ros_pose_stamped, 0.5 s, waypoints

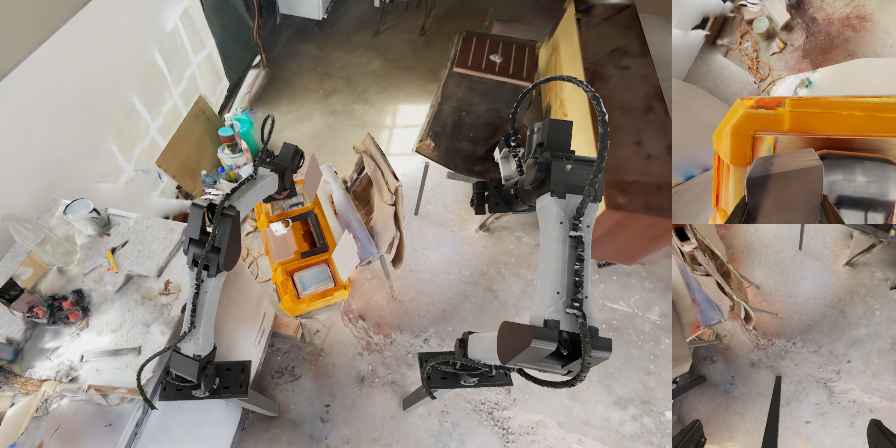R 275 -357 310, 44 -1 -90, -1 -100 1, 93. L 518 165 50, 43 27 -86, 31 -94 -14, 38. Camera -141 -21 926, 53 0 -85, -4 -100 -3
right_pose: {position: {x: 0.2753, y: -0.3569, z: 0.3100}, orientation: {x: 0.974, y: -0.004, z: 0.227, w: 0.004}}
right_gripper: {position: 0.0932}
left_pose: {position: {x: 0.5183, y: 0.1647, z: 0.0500}, orientation: {x: -0.956, y: -0.133, z: -0.240, w: 0.106}}
left_gripper: {position: 0.0376}

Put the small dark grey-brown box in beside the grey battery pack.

right_pose: {position: {x: 0.2752, y: -0.3566, z: 0.3101}, orientation: {x: 0.974, y: -0.004, z: 0.227, w: 0.004}}
left_pose: {position: {x: 0.5164, y: 0.1657, z: 0.0319}, orientation: {x: -0.959, y: -0.131, z: -0.225, w: 0.111}}
left_gripper: {position: 0.0000}
